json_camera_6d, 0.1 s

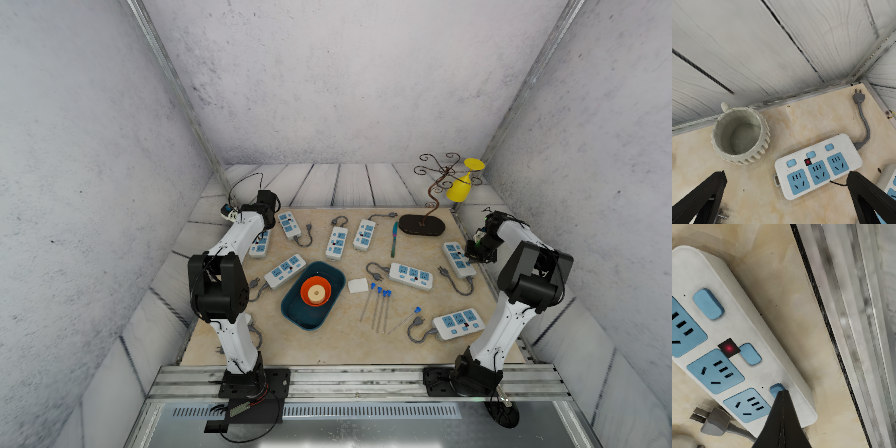R 554 152 863, 3 60 80, 90 32 -28, 0. L -354 31 799, -71 21 68, 32 -76 57, 95. Camera 801, 0 -66 -75
{"right": {"position": [0.554, 0.152, 0.863], "rotation": [0.427, -0.730, 0.534, 0.904, 0.322, -0.282], "gripper": 0.000}, "left": {"position": [-0.354, 0.031, 0.799], "rotation": [-0.634, -0.616, -0.468, 0.317, -0.759, 0.569], "gripper": 0.095}}

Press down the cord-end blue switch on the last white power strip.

{"right": {"position": [0.550, 0.165, 0.874], "rotation": [0.429, -0.708, 0.562, 0.903, 0.332, -0.271], "gripper": 0.000}, "left": {"position": [-0.354, 0.030, 0.799], "rotation": [-0.633, -0.616, -0.470, 0.317, -0.759, 0.568], "gripper": 0.095}}
